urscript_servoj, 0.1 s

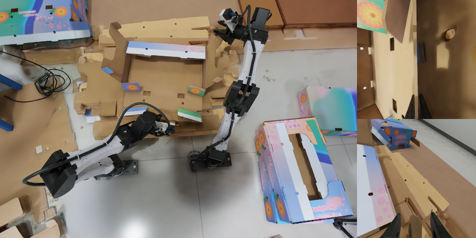R joints -21 126 133 -50 -60 -58, 543 -287 328, 66 68 -32, 75 -58 31, 38. L joints -54 59 27 -7 -12 63, 210 2 126, 62 -49 -62, -65 13 -75, 3. Camera -151 -29 1017, 36 -6 -93, -8 -100 3
servoj([-0.3738, 2.1967, 2.3259, -0.8725, -1.0538, -1.0096]) # right
rq_move(150) # right
servoj([-0.9422, 1.0222, 0.4639, -0.1304, -0.2072, 1.0969]) # left
rq_move(246) # left

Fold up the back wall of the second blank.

servoj([-0.3620, 2.1824, 2.2443, -0.8203, -1.0203, -0.9532]) # right
rq_move(149) # right
servoj([-0.9441, 1.0265, 0.4749, -0.1445, -0.2193, 1.0913]) # left
rq_move(255) # left
